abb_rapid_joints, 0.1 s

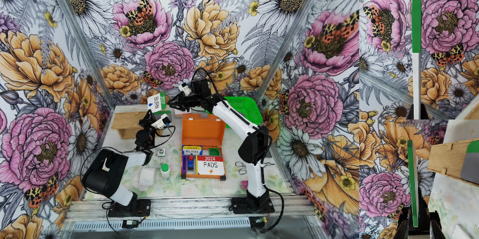R joints 32 120 121 -31 -42 54, 417 98 330, 18 92 -35, 19 -38 -90, 25. L joints -22 88 31 73 -24 75, 406 210 285, 97 3 25, 25 -37 -89, 4. Camera -155 65 881, 65 -2 -76, -2 -100 0
T_ROB_R: MoveAbsJ [31.9,119.7,120.8,-30.7,-42.4,53.5], vmax, fine, tool0;
T_ROB_R: g_MoveTo 25.4;
T_ROB_L: MoveAbsJ [-22.2,87.8,30.7,73.2,-23.7,74.7], vmax, fine, tool0;
T_ROB_L: g_MoveTo 4.5;

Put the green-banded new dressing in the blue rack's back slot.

T_ROB_R: MoveAbsJ [31.7,119.7,120.8,-29.8,-42.4,53.2], vmax, fine, tool0;
T_ROB_R: g_MoveTo 26.1;
T_ROB_L: g_MoveTo 0.0;
